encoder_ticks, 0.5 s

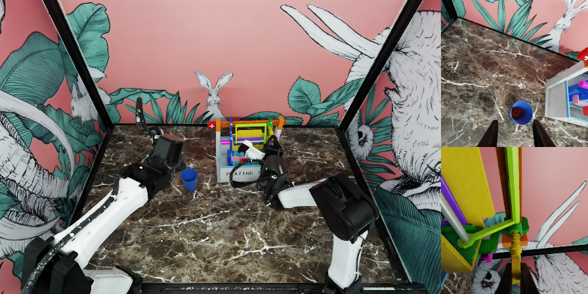R joints 31 111 50 65 43 -87, 471 -153 211, 98 -21 6, -8 -7 99, 7. L joints -27 74 63 -32 -26 -37, 358 201 245, 78 8 -62, 26 -94 21, 35. Camera -136 48 887, 64 -1 -76, 0 -100 1
2403,3309,2622,2788,2538,1053,7,1744,2891,2769,1688,1755,1628,35

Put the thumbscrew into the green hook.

2392,3266,2658,2618,2511,1352,0,1744,2891,2769,1688,1755,1628,36
